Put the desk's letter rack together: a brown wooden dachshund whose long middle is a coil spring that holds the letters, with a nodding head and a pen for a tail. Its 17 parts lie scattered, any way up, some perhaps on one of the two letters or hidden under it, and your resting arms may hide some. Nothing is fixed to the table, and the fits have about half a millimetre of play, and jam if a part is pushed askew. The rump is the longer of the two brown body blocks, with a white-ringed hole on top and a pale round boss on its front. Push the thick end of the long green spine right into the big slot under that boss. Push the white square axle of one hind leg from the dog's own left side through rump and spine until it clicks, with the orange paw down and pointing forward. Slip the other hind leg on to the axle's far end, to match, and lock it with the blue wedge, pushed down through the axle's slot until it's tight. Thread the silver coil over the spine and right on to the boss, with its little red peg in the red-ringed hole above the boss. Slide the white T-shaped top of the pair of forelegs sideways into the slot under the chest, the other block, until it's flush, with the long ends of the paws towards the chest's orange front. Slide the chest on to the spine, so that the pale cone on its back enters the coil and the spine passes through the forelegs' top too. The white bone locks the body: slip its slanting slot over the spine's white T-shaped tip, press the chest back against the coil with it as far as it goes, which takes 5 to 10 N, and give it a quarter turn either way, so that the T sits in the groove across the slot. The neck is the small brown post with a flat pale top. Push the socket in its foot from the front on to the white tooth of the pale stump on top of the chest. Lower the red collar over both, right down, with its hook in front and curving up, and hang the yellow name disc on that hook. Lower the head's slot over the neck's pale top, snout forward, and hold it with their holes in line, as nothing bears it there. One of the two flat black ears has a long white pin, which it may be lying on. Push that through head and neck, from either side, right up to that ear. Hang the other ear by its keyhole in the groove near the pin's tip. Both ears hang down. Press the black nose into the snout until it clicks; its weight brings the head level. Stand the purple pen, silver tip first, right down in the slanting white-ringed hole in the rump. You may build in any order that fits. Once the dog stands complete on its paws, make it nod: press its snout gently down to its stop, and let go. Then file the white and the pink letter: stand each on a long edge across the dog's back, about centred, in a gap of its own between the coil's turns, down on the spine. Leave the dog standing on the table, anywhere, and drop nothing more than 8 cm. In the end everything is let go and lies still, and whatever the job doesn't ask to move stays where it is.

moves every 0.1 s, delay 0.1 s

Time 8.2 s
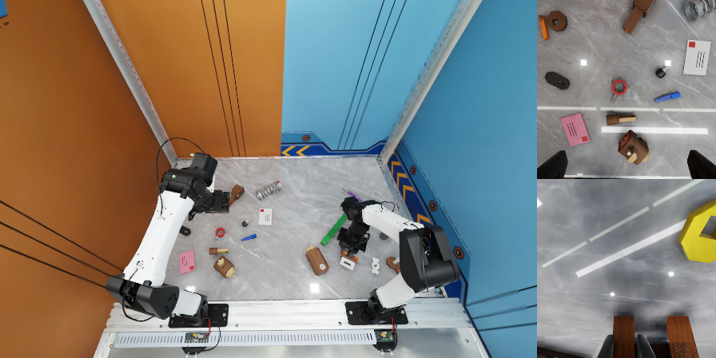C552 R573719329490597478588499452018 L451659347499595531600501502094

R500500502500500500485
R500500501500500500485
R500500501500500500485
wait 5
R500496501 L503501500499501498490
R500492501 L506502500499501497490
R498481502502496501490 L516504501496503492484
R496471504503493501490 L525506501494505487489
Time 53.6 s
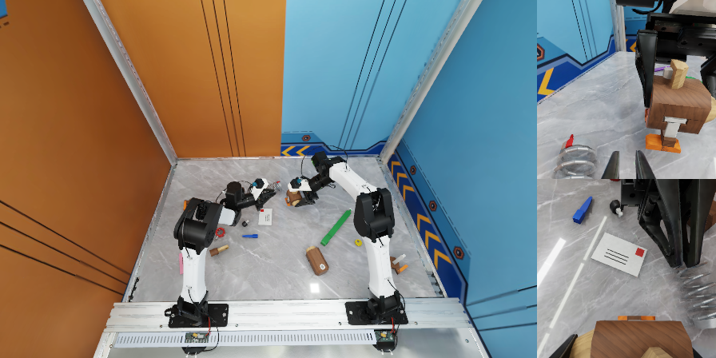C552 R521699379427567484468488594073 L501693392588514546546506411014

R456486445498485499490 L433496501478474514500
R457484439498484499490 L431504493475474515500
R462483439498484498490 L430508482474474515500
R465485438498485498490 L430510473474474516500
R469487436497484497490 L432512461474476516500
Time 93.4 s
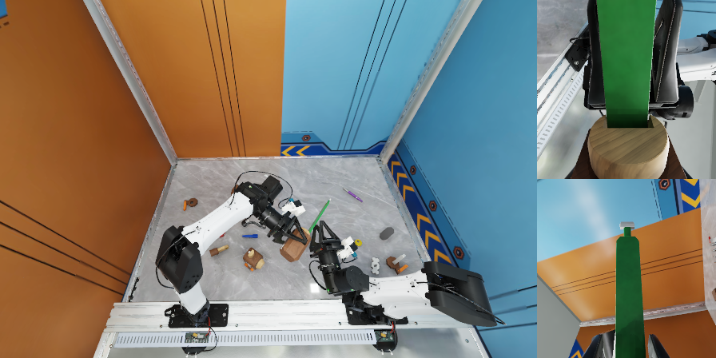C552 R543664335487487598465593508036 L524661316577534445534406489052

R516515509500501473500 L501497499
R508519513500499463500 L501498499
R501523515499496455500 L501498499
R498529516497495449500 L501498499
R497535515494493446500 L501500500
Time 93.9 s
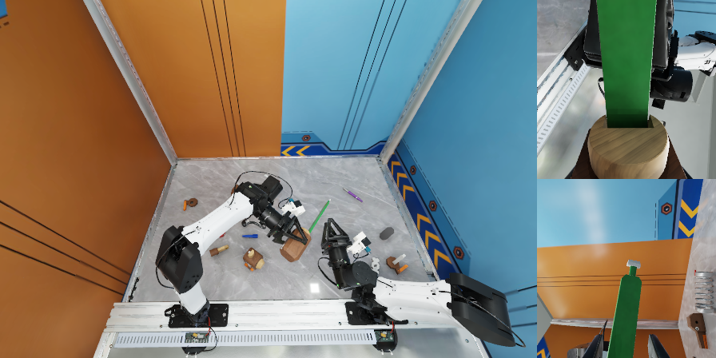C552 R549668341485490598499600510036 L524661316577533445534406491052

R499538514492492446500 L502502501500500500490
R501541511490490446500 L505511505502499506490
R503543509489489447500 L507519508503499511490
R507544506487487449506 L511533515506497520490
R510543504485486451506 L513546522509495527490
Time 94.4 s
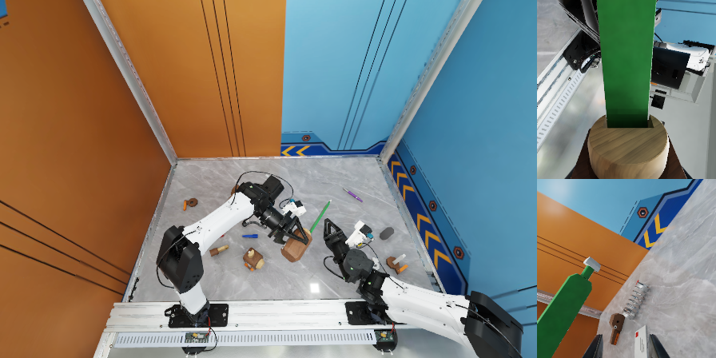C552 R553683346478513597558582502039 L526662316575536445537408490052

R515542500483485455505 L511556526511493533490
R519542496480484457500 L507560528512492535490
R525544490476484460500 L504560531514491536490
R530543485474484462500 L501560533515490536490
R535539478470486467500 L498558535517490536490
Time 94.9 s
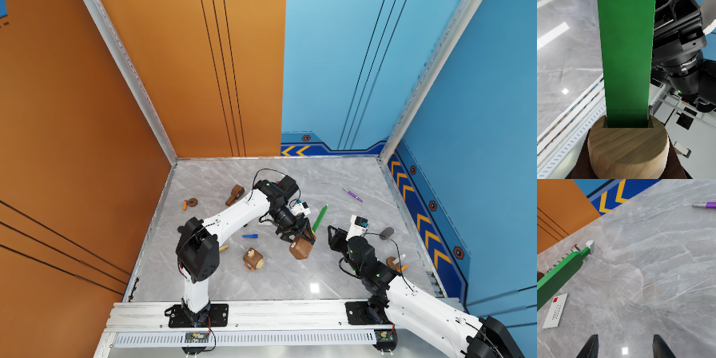C552 R562697347480544587588547497043 L531677323563562453564424485052

R539537472467487471500 L495557537518489536490
R543528467464491477500 L493555539520488536490
R546523462462494481500 L490554540522488536490
R548516459459500486500 L488552542523488536490
R549510457458504490500 L486550543525487535490
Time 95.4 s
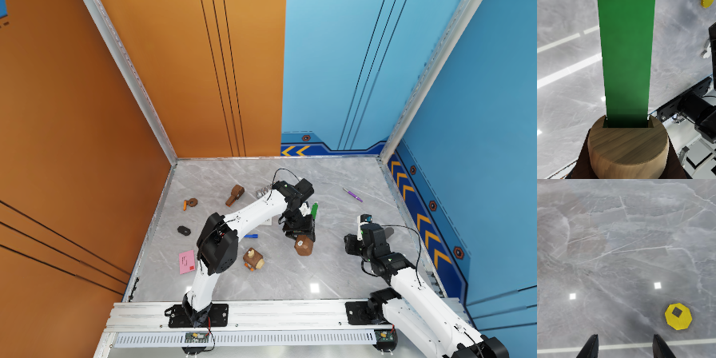C552 R582708338497582557598513487043 L534695333538589473588457482052

R546503455458507495500 L484547544525487533490
R543498453459508499500 L482543543526488531490
R533496453463508503500 L482540539524490527490
R525496455467507506500 L482538535522491523490
R512503464477503505500 L484533528517494517490
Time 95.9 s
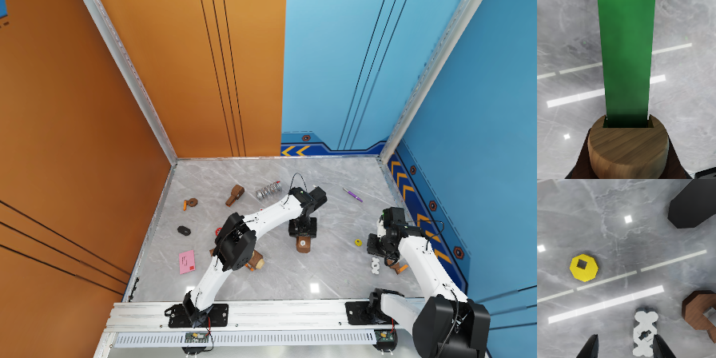C552 R601709326504599512595500468043 L533709342513599493598486486052

R505511474485501504500 L486530524514495513490
R499512482491499503500 L486526519511497511490
R498511487494499502500 L485524516509498511490
R499507490496499501500 L485523514508498510490
R500503493 L485522514508498510490
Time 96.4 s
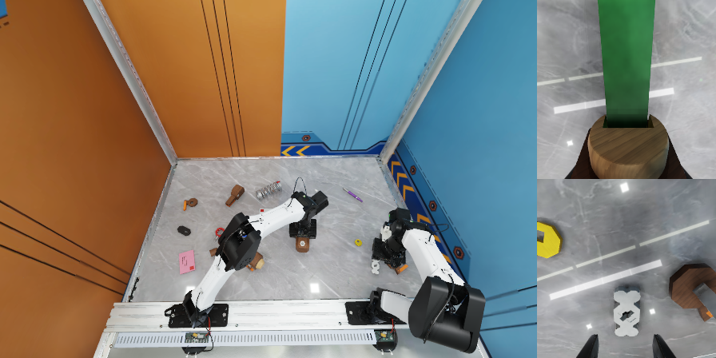C552 R602712321501600501595500468043 L533714344511599499599489488052

R500502494 L485521513508498510490
R500501494 L485519513508499510490
R500501494 L485517514508499510490
R500501493 L485516513507499511490
R500501494 L485515513507499511490
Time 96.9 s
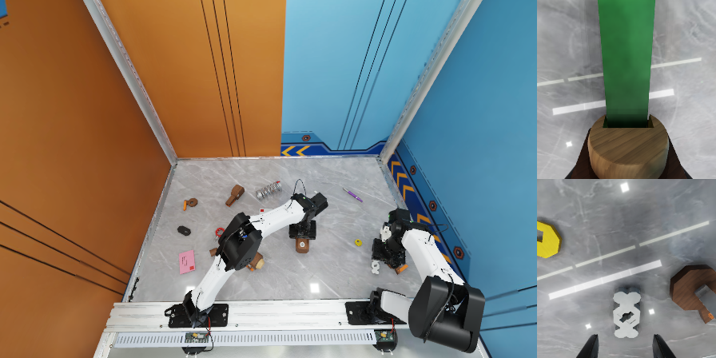C552 R602713321501600501595500468043 L533716344511599499599489488052

R500501495 L484515513507499511490
R500500497 L485513514508499510490
R500500497 L486511514508499510490
R500500497 L487510513508499509490
L489508511507499508490
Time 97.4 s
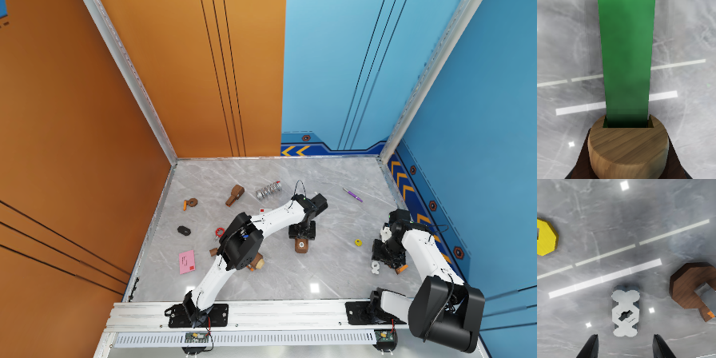C552 R602713320500600500595500468043 L532718345508600500599492488052

L491503509506499506490
L492502508505499504490
L494501505503499503490
L495501504502500503490
L496501503502500502490
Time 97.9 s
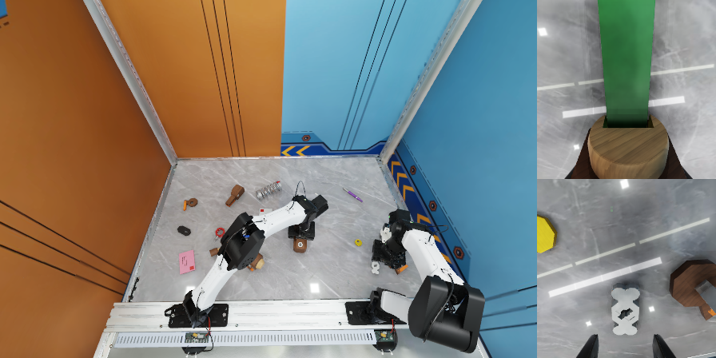C552 R602713320500600499595500468043 L531719346504600503599496488052

L496501503502500502490
L496501503
L496501503
L496501503
L496501503
L496501503
L497501503
L496501503
L497501502
L497501502
L497501502
L497501502
L497501502
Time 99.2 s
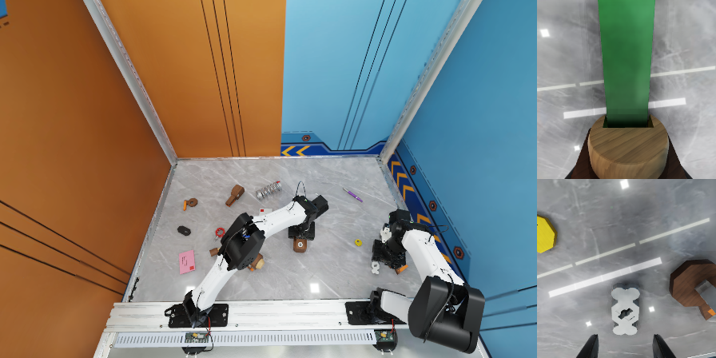C552 R602713320500600499595500468043 L531719347504600504599497489052

L498501501
hold
hold
hold
L499501500500500500517
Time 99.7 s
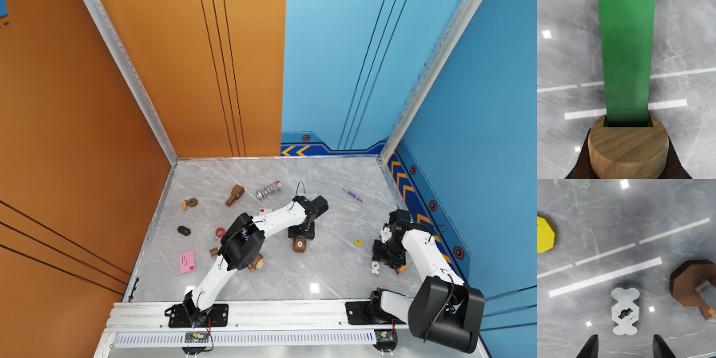C552 R602713320500600499595500468043 L530719347503600505599498489052

L499501500500500500517
L500500500499500500515
L508496493496500496500
L510496490495500496500
L510496490495500496500
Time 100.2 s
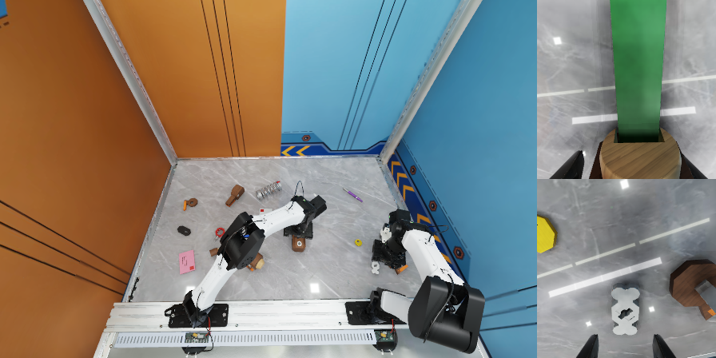C552 R602713320500600499595500468043 L527720350499600510599503489068

R500504500 L510496490495500496500
R500508500 L510497491495500496500
R500513501 L508499492496500497500
R500515503 L505501494497500498500
R501516504 L502503496
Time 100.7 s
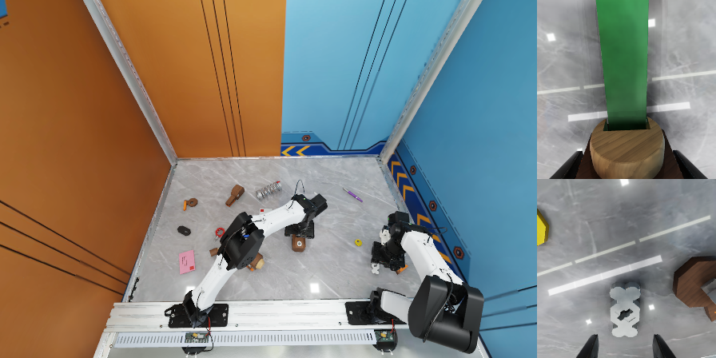C552 R601716318500600498595500468043 L529719348502600506599499489068

R501516505 L501503498
R501514506 L500503499
R501512506 L500503499
R501510506 L500503500
R501509505 L500502500
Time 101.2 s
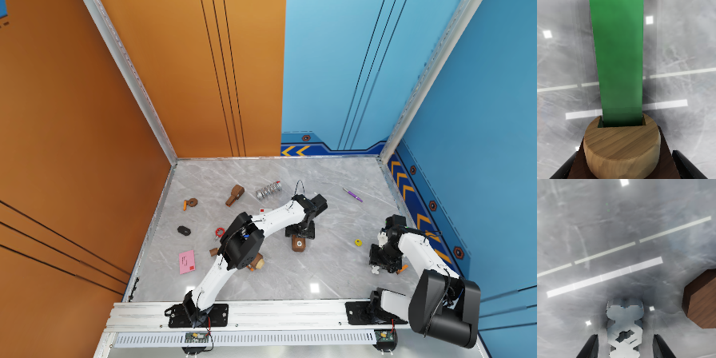C552 R601720318500600499595500468043 L530719348503600505599498489068

R501506504
R500505503
R500503503
R500503502
R500502502
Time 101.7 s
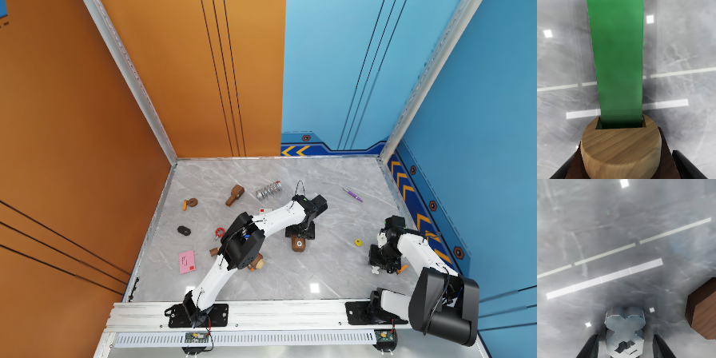C552 R602722319500600499595500468043 L530719347502600505599498489068

R500502502
R500502501
hold
hold
R500500501500500500460
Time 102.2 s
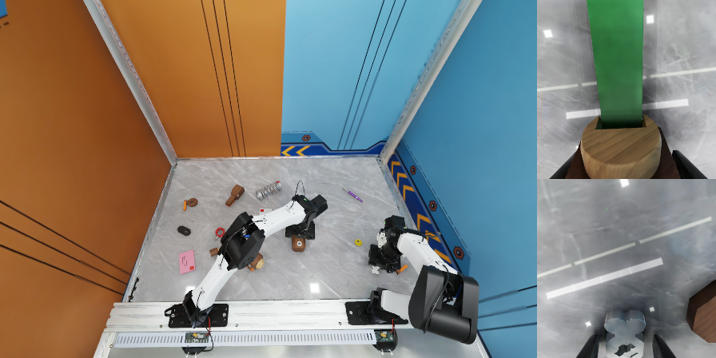C552 R602722319500600499595500468043 L530719347502600505599498489068

R500500501500500500460
R501500500499500499475
R501500500499500499474
R501500500499500499474
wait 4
R501496500 L500498501
R500493500500500500490 L501495501
R499482503500498500490 L502487501
R498471508500495500490 L502479501
R488462522500485500490 L500468499
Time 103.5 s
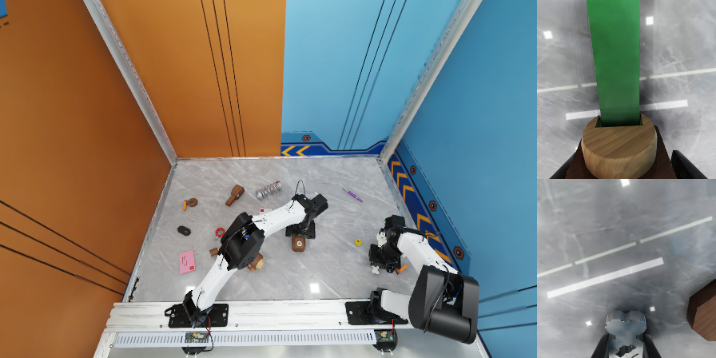C552 R602721320500600499595500468027 L530717348503600506599498489068

R477460532498475501490 L497462497
R464466536495468501490 L481453502
R458472536493465501490 L467448508499499501500
R452478532493464501490 L447454513
R449480530494464501490 L433453520500499500500
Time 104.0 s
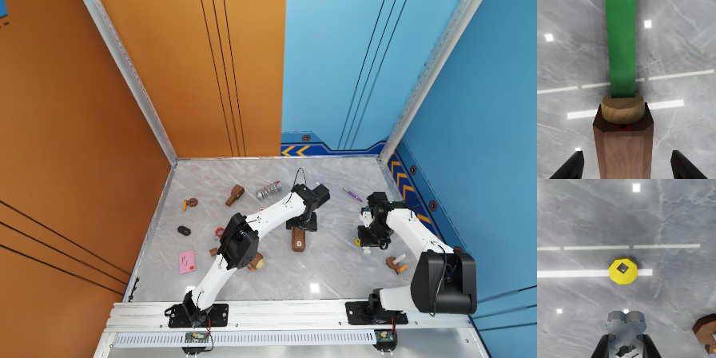C552 R588708337500600497600500508027 L526703351502600506600498490068

R445482526495464501490 L426458521502500498500
R442483524496464501490 L425467517502501497500
R439484520497465501490 L428478511502503497500
R438485517497465500490 L433484510504505496500
R436486512497466500490 L435488507506507495500
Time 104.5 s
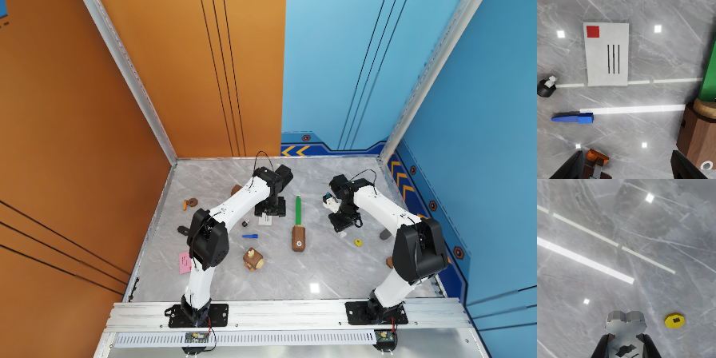C552 R565704349502600495587501549027 L497693359501600507600499496068

R435486509498466500490 L436489505507509494500
R435487504499466501490 L438490505511515493500
R435487501499466501490 L441491506513519493500
R435489495500466500490 L443489501516522494500
R434491491500466500490 L446486497518522495500
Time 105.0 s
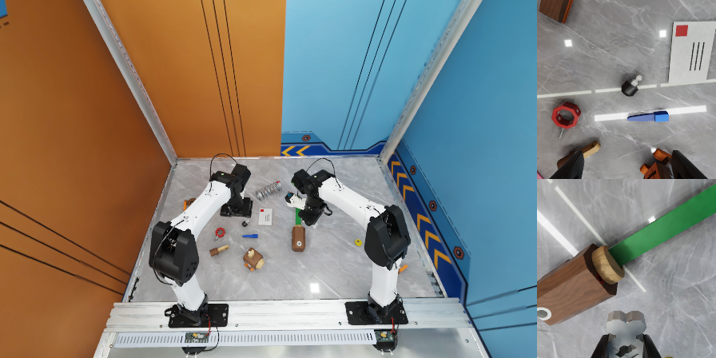C552 R533699354501600499553501585027 L464692358505599514599497489068

R435496484500466500490 L448485485519518496500
R436499481501467500490 L450484476520514496500
R445515480501471500490 L458487469519510497500
R453529480500474499490 L465490468518508497500
R474542488500483499490 L478495474515507498500
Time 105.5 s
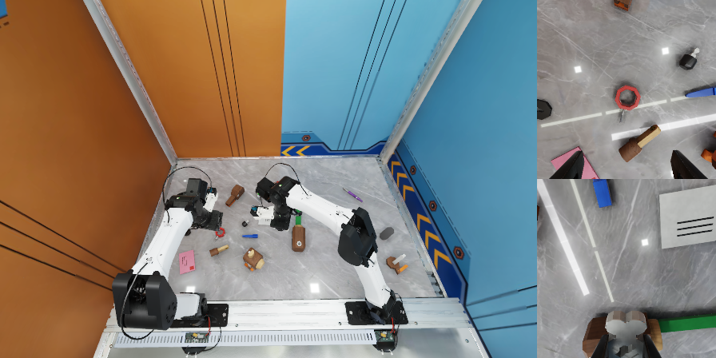C552 R506703346499600500515500599027 L441689346507594532598499481068

R487548497501491500490 L485499480512507498500
R496541502501496500490 L496499491509507498500
R497532506 L501498498507506498500
R494520507502499503490 L505496503506506498500
R496514505 L505496504505504497500
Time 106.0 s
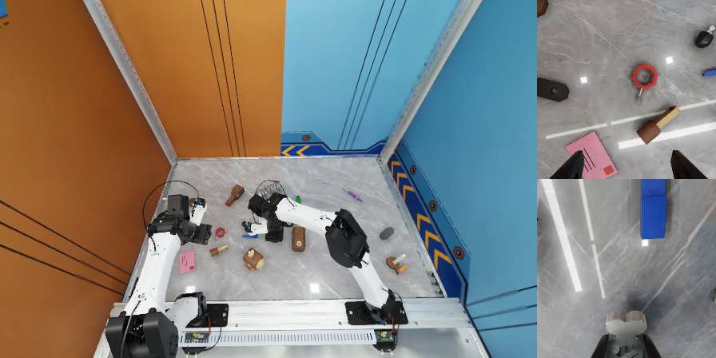C552 R503718344500600500507500600027 L436690339507592538598501478068

R499511503 L505496503505504497500
R500510502 L505496503505503497500
R501509501 L505496503505503497500
R502508501 L504497503504503498500
R502507500 L503498503502502499500
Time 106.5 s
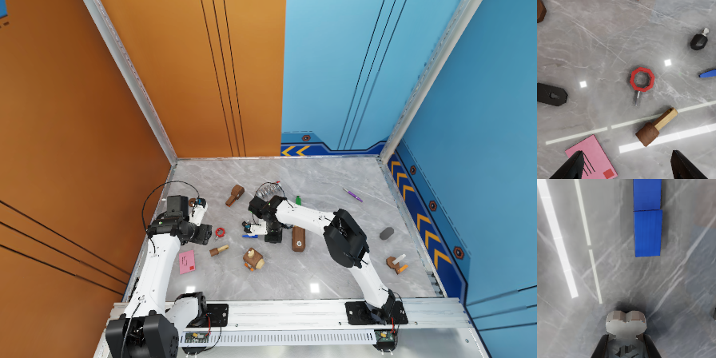C552 R503720345499600502507499600027 L437689340510591541597501476068

R503507500 L502499502
R503506499
R504506499
R504505499
R504505499
R503504499
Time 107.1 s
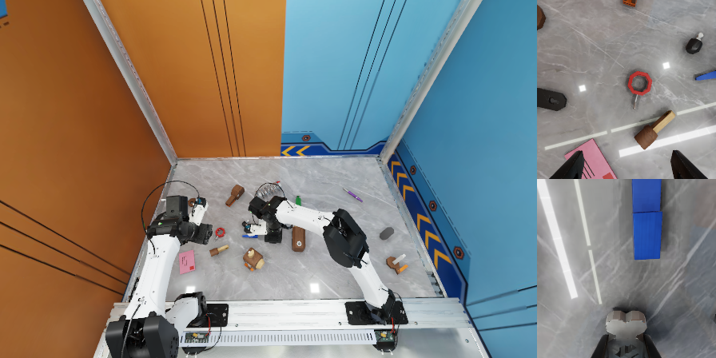C552 R503721345499600501507499600027 L437689340510590542597500475068

R502503499
hold
hold
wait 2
R500500499500500500518
R500500499500500500518
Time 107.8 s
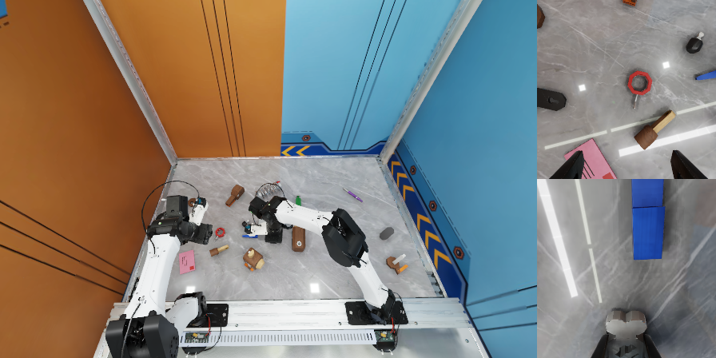C552 R503722345499600501507499600027 L437689340510590541597500475068

R500500499500500500516
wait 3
R500497499
R500494500
R500485500
R500476500
R508461504501503500500
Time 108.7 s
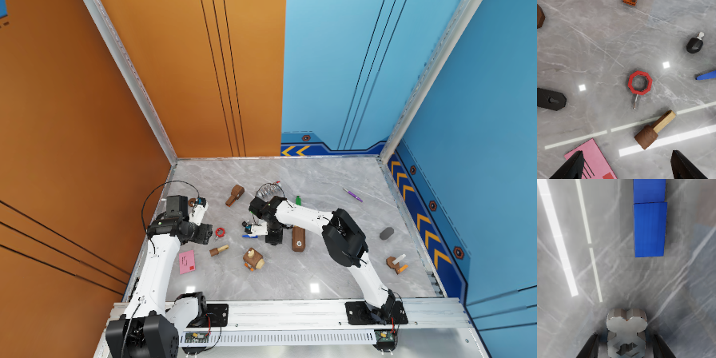C552 R504721345501600500507500600043 L437689340510590541597500475068

R516449508502505500500
R538440511504511499500
R556430513506516498500
R570429512508519497500
R579437507508521495500
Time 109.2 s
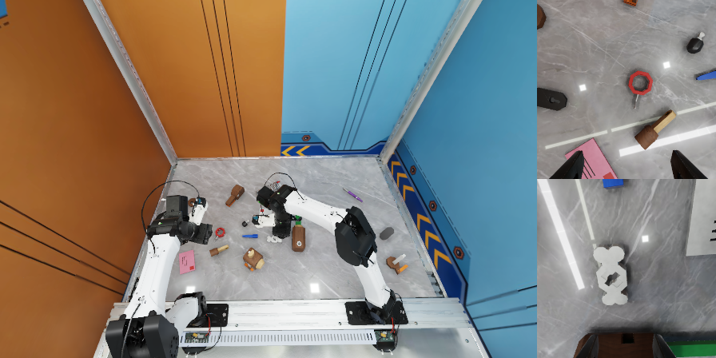C552 R517705349502600502519498598043 L437689340510590541597501475068

R584455503505521491500
R586468502503522489500
R587479502501521488500
R589484501500521487500
R588488496499520487495
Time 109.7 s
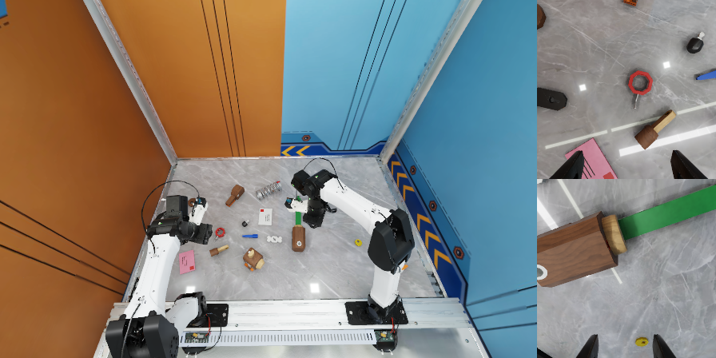C552 R546695351512599500543494590043 L437689340510590541597501475068

R587490493498519487495
R586493487495518487500
R585495483493518488500
R582497476491517489500
R580497469489516489500
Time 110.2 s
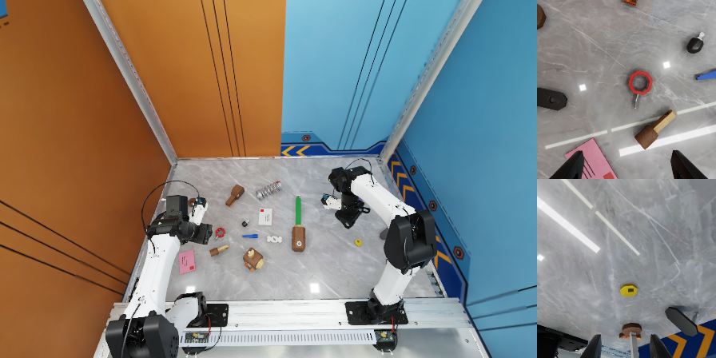C552 R581697349524596485568495573039 L437689340510590541597501475068

R576497461488515490500
R572497455487514491500
R561498454488512493500
R550498456489509495500
R533500467493504496500
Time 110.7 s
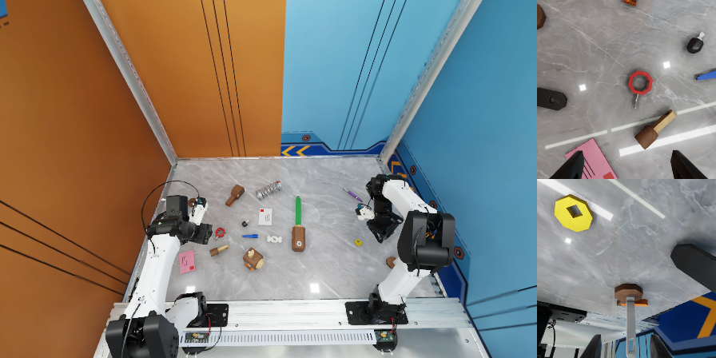C552 R609702335524589461584500554039 L437689340510590541597501475068

R521503476497500496500
R512502488500498496500
R509500495502497496500
R508495500503497497500
R507493500503498497500
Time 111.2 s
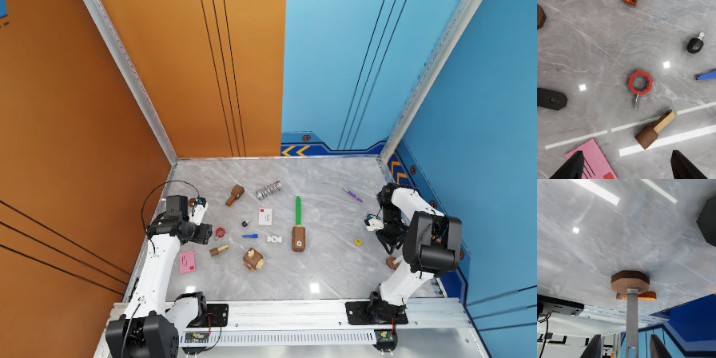C552 R615706326523586455586503551039 L437689340510590541597501475068

R506491500502498497500
R505490499502498497500
R505490498502499497500
R505490498501499497500
R504491498501499497500
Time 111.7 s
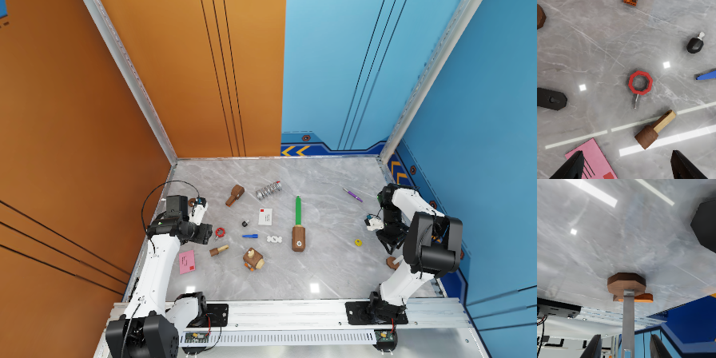C552 R616706327524587457586502551039 L437689340510590541597501475068

R503494498
R502496497
R500497498
R500498499
hold
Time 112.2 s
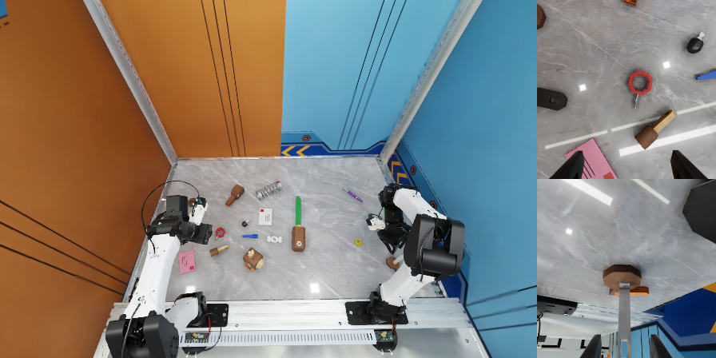C552 R617705326527586457585500552039 L437689340510590541597501475068

hold
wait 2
R501506498
R503512495
R505519492
R506525491
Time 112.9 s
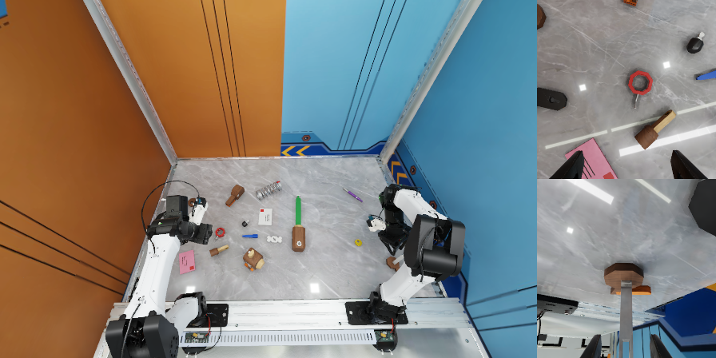C552 R617706324526586456586501552039 L437689340510590541597501475068

R507526493
R507525496
R507522497503499499500
R506520498503499499500
R505517499
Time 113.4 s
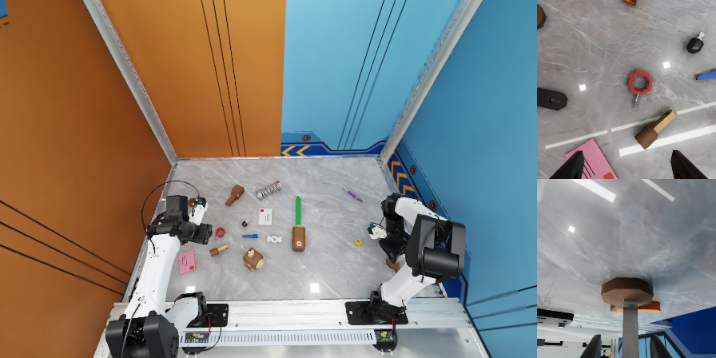C552 R619713320525586455586501551039 L437689340510590541597501475068

R504515499
R503512500
R502510500
R501507501
R501506500
